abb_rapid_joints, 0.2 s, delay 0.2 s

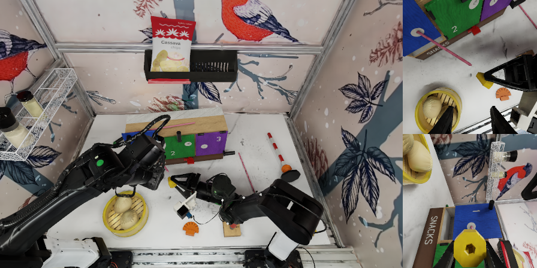R joints 49 95 26 68 -20 -85, 234 51 183, 36 93 -1, 10 -3 99, 29. L joints -51 74 86 -74 -13 -23, 210 104 279, 45 -19 -87, -40 -92 -1, 41. Camera -116 -31 883, 63 -2 -77, -1 -100 2
T_ROB_R: MoveAbsJ [49.1,94.6,26.3,68.5,-20.3,-84.8], vmax, fine, tool0;
T_ROB_R: g_MoveTo 29.2;
T_ROB_L: MoveAbsJ [-51.2,74.1,86.1,-74.4,-12.8,-23.5], vmax, fine, tool0;
T_ROB_L: g_MoveTo 41.2;

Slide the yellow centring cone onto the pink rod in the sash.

T_ROB_R: MoveAbsJ [49.0,94.5,26.4,68.8,-20.6,-84.1], vmax, fine, tool0;
T_ROB_R: g_MoveTo 0.0;
T_ROB_L: MoveAbsJ [-51.2,74.3,86.3,-74.8,-12.6,-23.5], vmax, fine, tool0;
T_ROB_L: g_MoveTo 42.3;
